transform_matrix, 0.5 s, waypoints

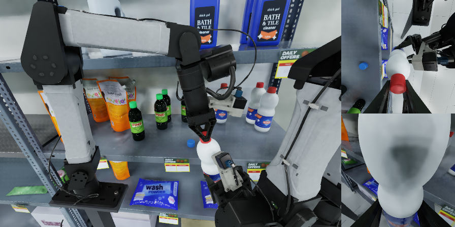R 84 -69 45, 89 42 -19, 45 -86 23, 64. L 92 -31 180, -1 -24 -97, -100 -6 2, 31. Camera -255 11 420, 89 13 -45, 12 -99 -5
right matrix: 0.071 0.454 0.888 0.084 0.289 -0.861 0.418 -0.069 0.955 0.227 -0.193 0.045; gripper: 0.064
left matrix: 0.068 -0.998 -0.006 0.092 -0.968 -0.064 -0.244 -0.031 0.243 0.022 -0.970 0.180; gripper: 0.031

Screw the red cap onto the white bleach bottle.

right matrix: 0.074 0.452 0.889 0.083 0.277 -0.866 0.417 -0.068 0.958 0.215 -0.190 0.047; gripper: 0.023
left matrix: -0.341 -0.940 0.000 0.094 -0.920 0.333 -0.208 -0.028 0.195 -0.070 -0.978 0.182; gripper: 0.027
